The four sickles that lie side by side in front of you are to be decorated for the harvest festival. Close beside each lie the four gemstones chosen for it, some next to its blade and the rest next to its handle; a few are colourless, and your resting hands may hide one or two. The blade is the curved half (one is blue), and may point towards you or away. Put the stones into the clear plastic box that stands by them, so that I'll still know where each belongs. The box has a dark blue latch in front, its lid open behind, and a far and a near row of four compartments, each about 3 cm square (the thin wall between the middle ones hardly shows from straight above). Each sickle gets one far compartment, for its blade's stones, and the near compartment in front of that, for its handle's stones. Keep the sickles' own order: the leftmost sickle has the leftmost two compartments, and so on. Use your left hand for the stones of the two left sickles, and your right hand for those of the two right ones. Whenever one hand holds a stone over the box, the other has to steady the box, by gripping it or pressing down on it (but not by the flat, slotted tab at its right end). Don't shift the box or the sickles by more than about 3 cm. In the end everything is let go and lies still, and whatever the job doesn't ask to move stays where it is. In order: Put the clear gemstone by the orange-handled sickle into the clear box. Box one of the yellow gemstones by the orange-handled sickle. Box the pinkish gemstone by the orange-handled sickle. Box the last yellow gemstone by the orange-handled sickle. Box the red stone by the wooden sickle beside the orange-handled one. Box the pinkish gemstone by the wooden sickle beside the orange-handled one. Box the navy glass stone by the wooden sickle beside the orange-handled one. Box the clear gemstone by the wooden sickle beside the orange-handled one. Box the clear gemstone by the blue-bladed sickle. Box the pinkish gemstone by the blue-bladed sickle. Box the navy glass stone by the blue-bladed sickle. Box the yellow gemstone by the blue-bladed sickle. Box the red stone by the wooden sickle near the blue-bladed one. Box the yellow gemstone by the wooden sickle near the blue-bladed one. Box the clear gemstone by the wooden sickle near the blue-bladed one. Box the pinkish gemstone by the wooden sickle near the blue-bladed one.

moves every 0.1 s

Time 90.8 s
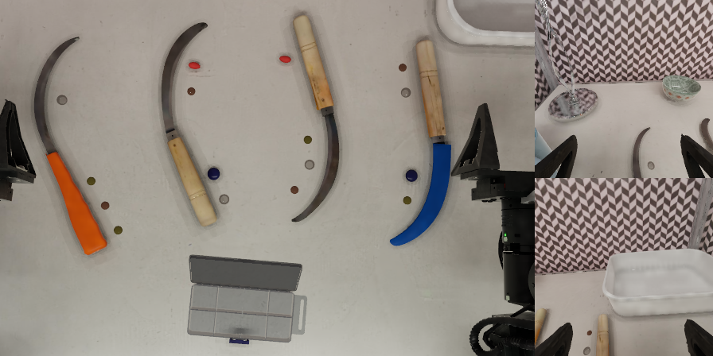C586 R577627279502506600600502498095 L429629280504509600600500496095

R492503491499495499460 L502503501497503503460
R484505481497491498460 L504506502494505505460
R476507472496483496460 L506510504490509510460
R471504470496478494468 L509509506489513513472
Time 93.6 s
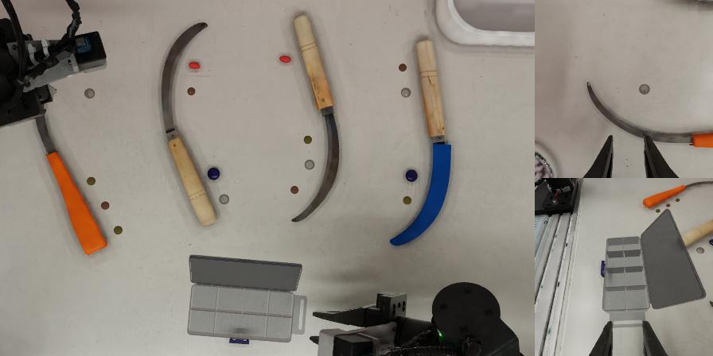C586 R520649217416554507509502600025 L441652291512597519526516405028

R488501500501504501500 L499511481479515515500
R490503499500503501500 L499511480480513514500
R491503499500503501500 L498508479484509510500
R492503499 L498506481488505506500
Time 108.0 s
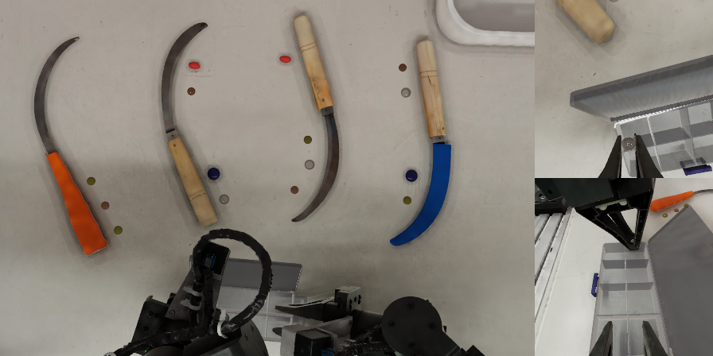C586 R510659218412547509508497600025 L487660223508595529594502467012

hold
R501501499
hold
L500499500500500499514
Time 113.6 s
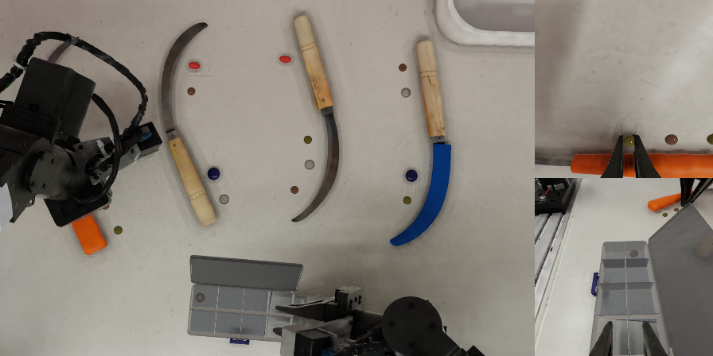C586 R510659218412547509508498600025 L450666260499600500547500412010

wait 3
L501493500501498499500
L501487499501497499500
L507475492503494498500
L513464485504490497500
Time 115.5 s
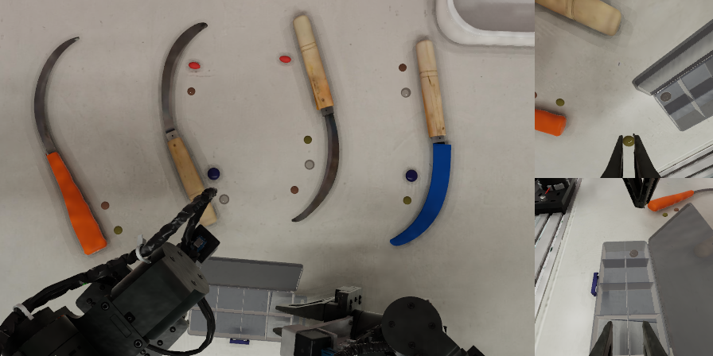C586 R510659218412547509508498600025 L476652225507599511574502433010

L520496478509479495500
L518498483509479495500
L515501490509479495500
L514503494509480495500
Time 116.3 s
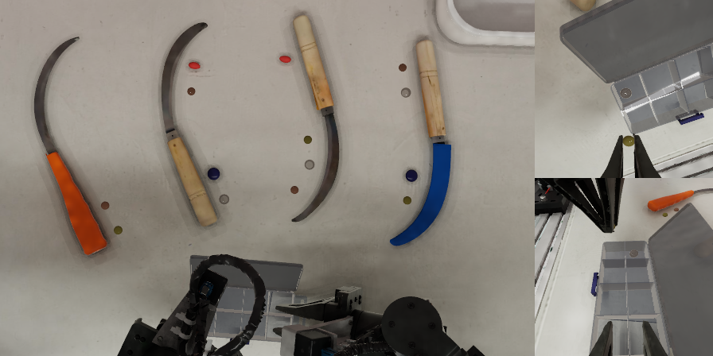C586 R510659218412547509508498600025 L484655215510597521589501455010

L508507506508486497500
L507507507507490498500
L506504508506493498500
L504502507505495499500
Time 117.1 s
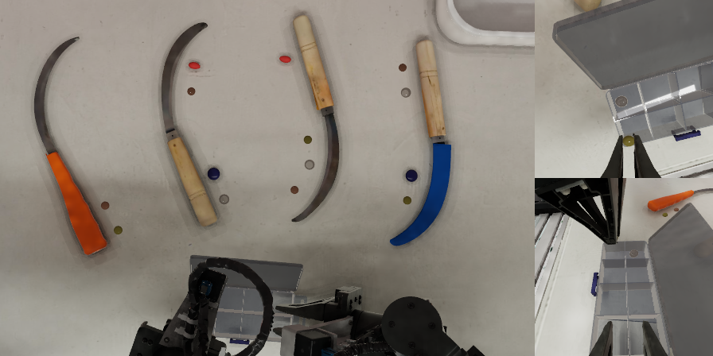C586 R510659218412547509508498600025 L487658216510596526594500465010

L500506504504498501500
L500504503503499500500
L501501503503499500500
L501500503503499500500
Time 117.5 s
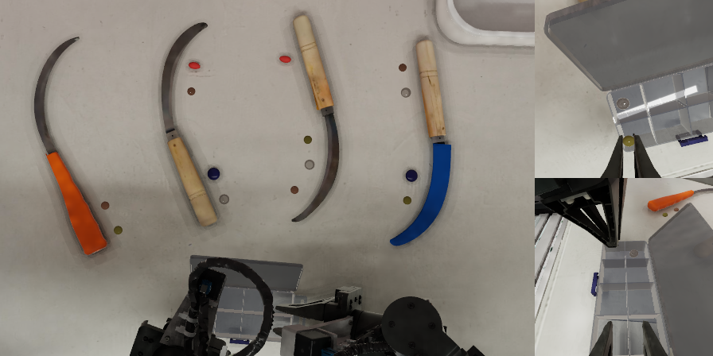C586 R510659218412547509508498600025 L486659216509596527594501466010

L501499503503499500500
L501499503503499500500
L501500503
L500500502
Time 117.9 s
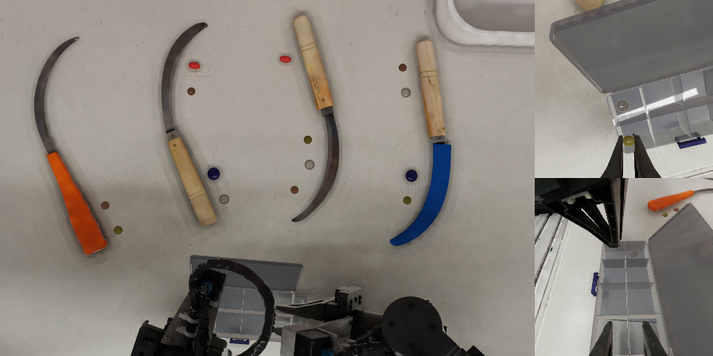C586 R510659218412547509508498600025 L487659216509595529594501466010

hold
hold
hold
hold
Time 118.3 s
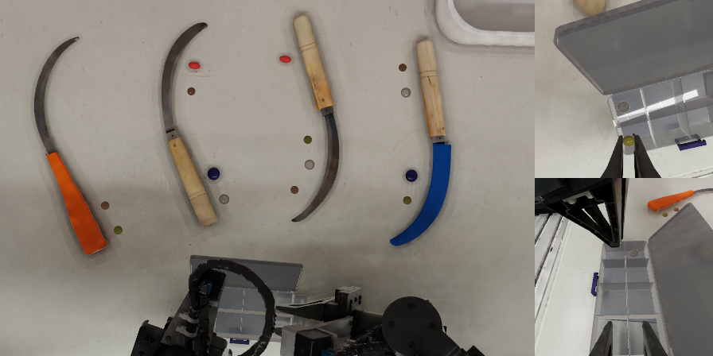C586 R510659218412547509508498600025 L487659217509595530594501467010

L500501499500500500515
L500501499499500500515
L500501500499500500510
hold
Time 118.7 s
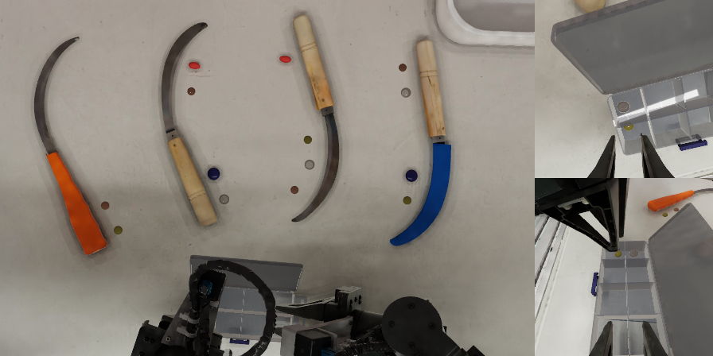C586 R510659218412547509508498600025 L487659217509595530594502466023

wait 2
L500487500
L500474500
L495472507499504500500
L489473515498507500500
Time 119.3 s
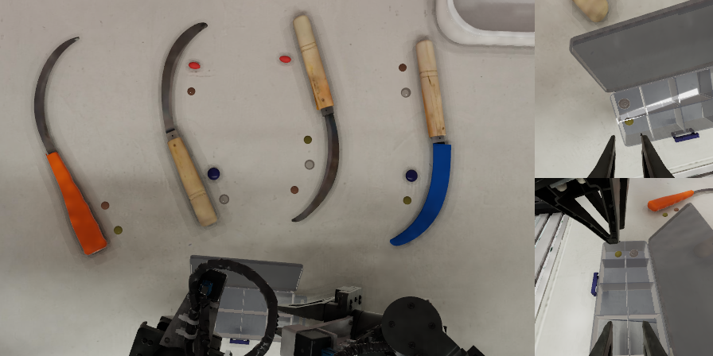C586 R510659218412547509508498600025 L486655218509595529594502466023

L479482523497512502500
L475489525495517504500
L476491526495521504500
L478492526494524503500
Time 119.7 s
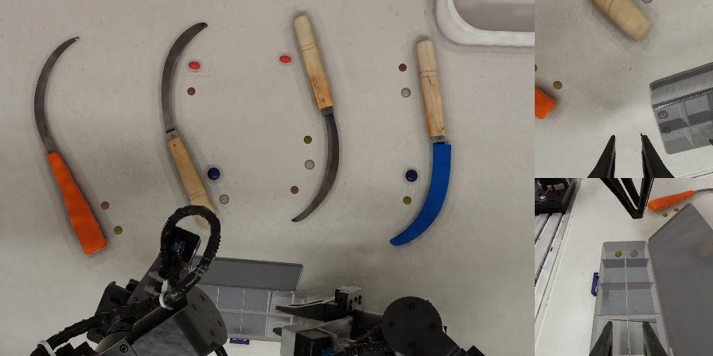C586 R510659218412547509508498600025 L476654227505597524591505458023

L481491526495525502500
L482492527495526502500
L482495526494527502500
L480497526493527503500
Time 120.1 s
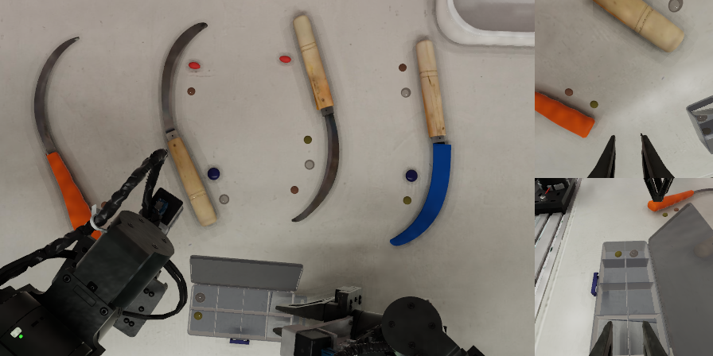C586 R510659218412547509508498600025 L468653237505598517582506443023

L480498526494526503500
L480499526494526503500
L482502524494526502500
L484505523494526502500
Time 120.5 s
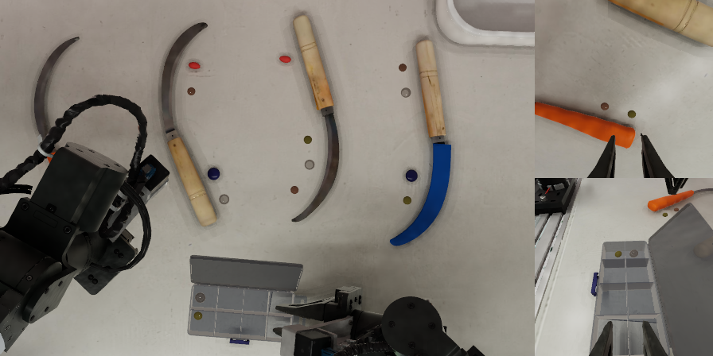C586 R510659218412547509508498600025 L459655246503599511569506428023

L488508518494525502500
L491509514494525502500
L495509509494524502500
L497509507494523501500
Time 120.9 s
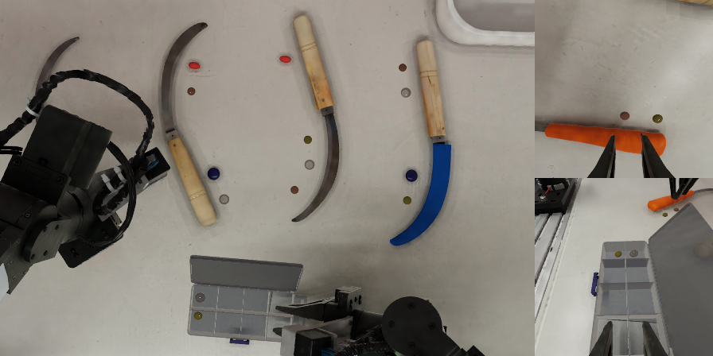C586 R510659218412547509508498600025 L455659251500600504552504415023

L499508505495518501500
L500507504496514500500
L501506502498509499500
L501505502499506499500
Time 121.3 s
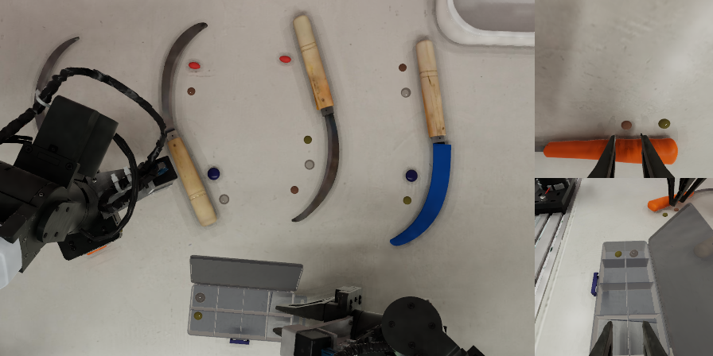C586 R510659218412547509508498600025 L454662251498600501541501409023

L501502503500503498500
L501502502
hold
hold
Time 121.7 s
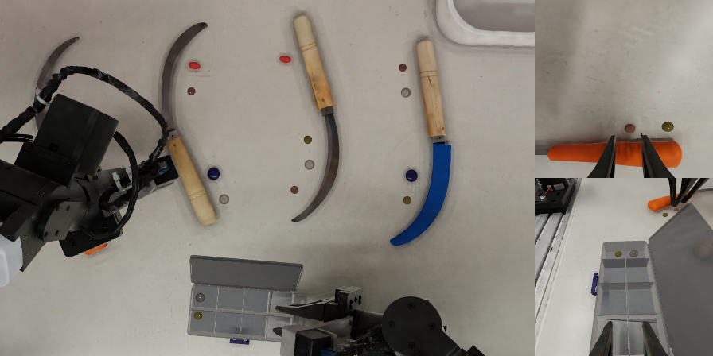C586 R510659218412547509508498600025 L455663252499600502540502408023

hold
hold
L500504499
L501507499
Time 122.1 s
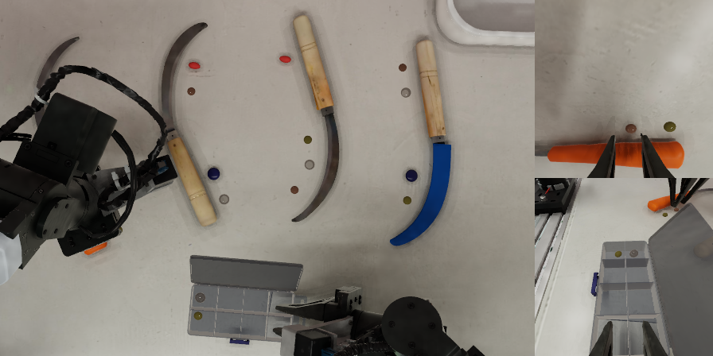C586 R510659218412547509508498600025 L454663252499600501540502408023

L502509499
L502509498
L502506498
L502502499
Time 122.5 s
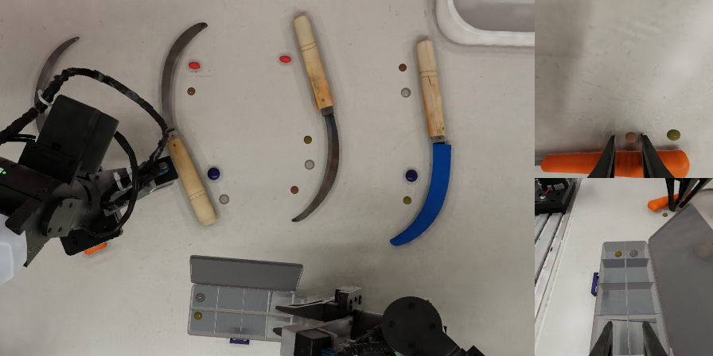C586 R510659218412547509508498600025 L454666252498600501539501408023

L502501499
L502501498
L502501498
L502500498
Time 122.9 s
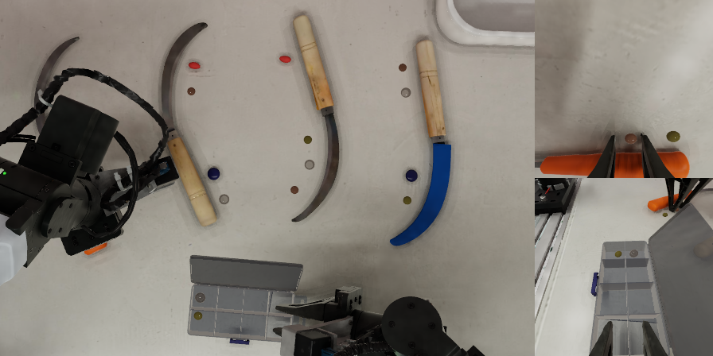C586 R510659218412547509508498600025 L454666252499600501539501408023

hold
hold
hold
hold
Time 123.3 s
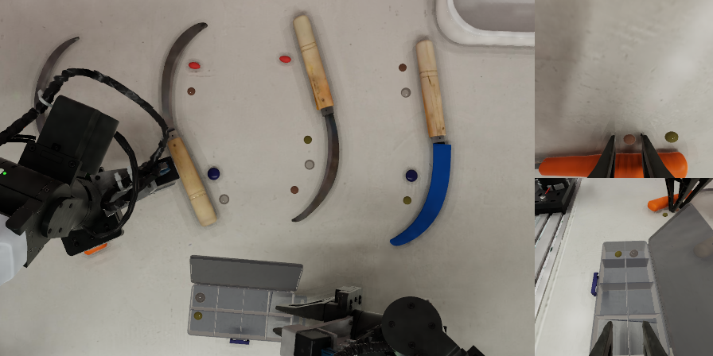C586 R510659218412547509508498600025 L455666252500600501539501408023

L500500500500500500483
L500500500500500500483
L500500500500500501492
hold
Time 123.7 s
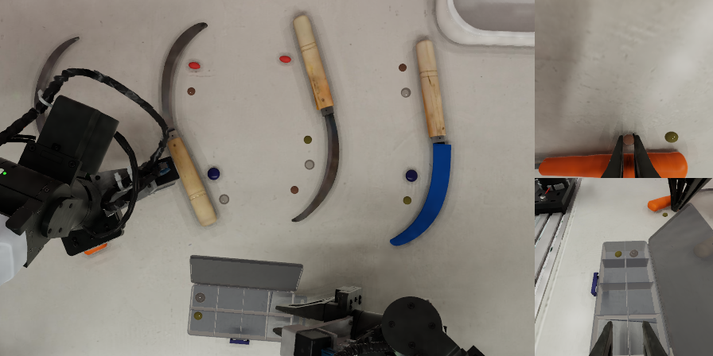C586 R510659218412547509508498600025 L455666252500600501539500408009

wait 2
L499494500500499500500
L500489499500498500500
L505478494502494499500
L511466491504490497500
L520461485506486496500
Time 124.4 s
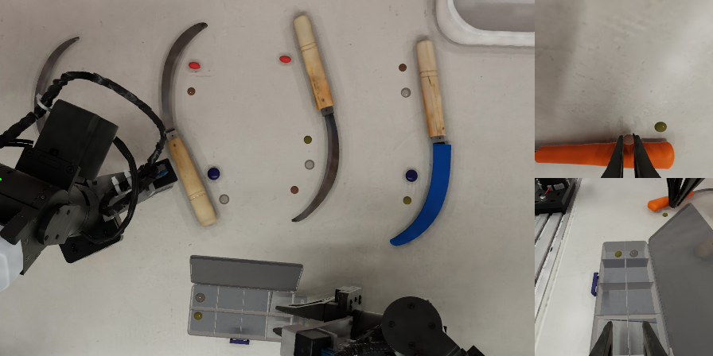C586 R510659218412547509508498600025 L456662250500600501544501410009

L526463478506485495500
L529474472505484495500
L527484467503482495500
L526489467503481495500
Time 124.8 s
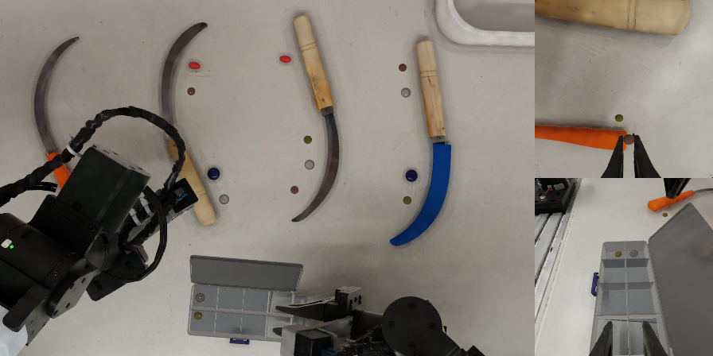C586 R510659218412547509508498600025 L465655241503600506554503416009

L527489469504480495500
L528489472506480495500
L528489474507480495500
L527491475507479495500
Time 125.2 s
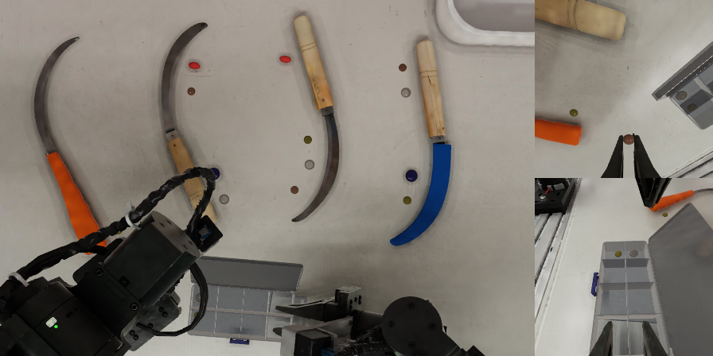C586 R510659218412547509508498600025 L473654231505600507563502422009

L526491476508479494500
L524492478508478494500
L522492479509478494500
L520495484509478493500
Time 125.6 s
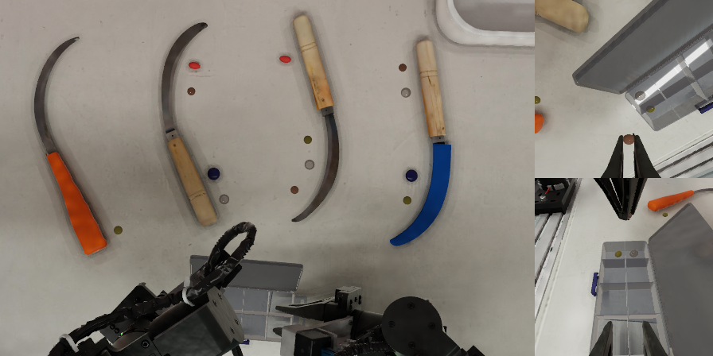C586 R510659218412547509508498600025 L482653219506599512575503434009

L518497487509478493500
L515500494509478493500
L515500498510479493500
L513502502510480493500
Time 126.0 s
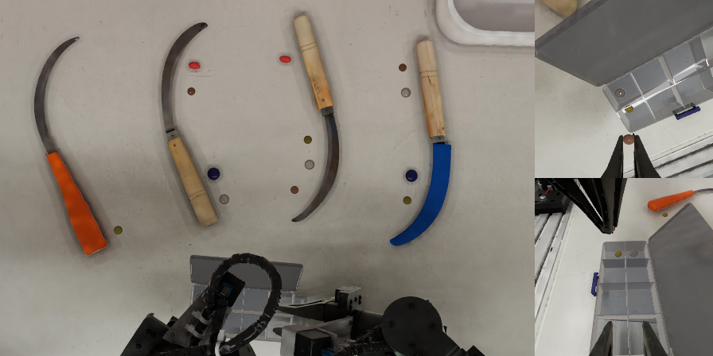C586 R510659218412547509508498600025 L486655214507598518585503447009

L512504503509480493500
L510505505508481494500
L509505506508482495500
L508504507507487496500
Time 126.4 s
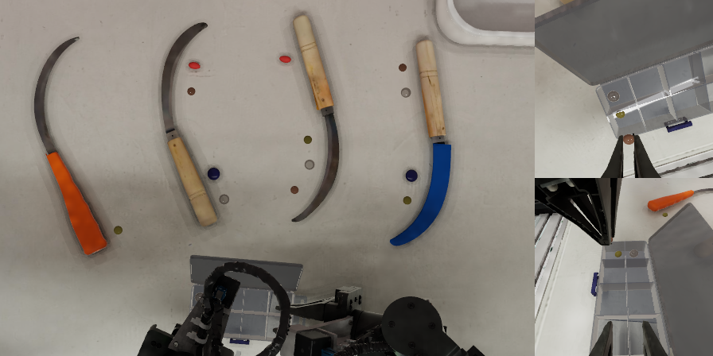C586 R510659218412547509508498600025 L488657214508597523591502459009

L507505506507491497500
L505503506506494497500
L504501506505496498500
L503498506505497498500
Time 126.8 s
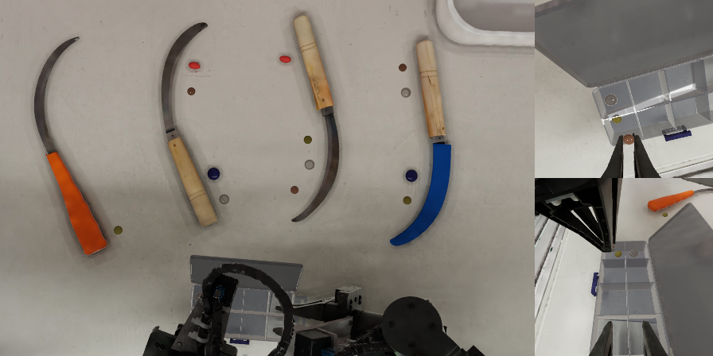C586 R510659218412547509508498600025 L489658214508596525594501465009

L503498506504498499500
L502501505504498499500
L502504505504499499500
L502504504504499499500
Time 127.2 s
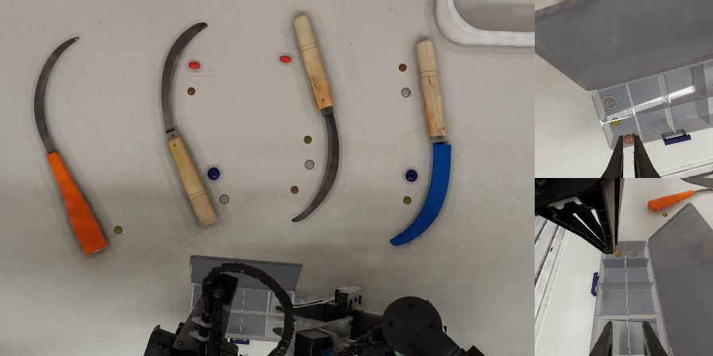C586 R510659218412547509508498600025 L490659215508596526594501466009

L501503503503499500500
L502500503503499499500
L502499503503499499500
L502499503503500499500
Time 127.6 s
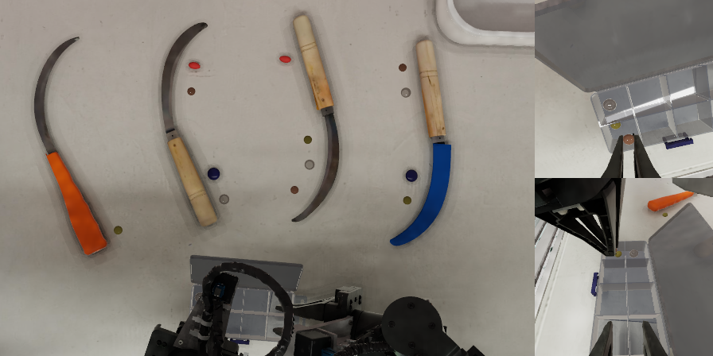C586 R510659218412547509508498600025 L490660215509596527594501467009

L501499503
L500499502
L500499502
hold
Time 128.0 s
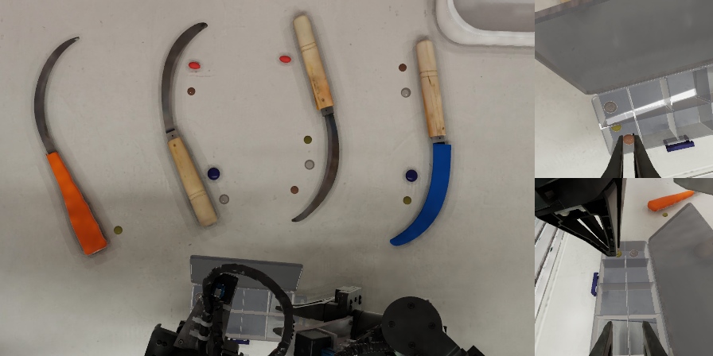C586 R510659218412547509508498600025 L490660215509595529594502467009

hold
hold
hold
hold
L500498499500500500516
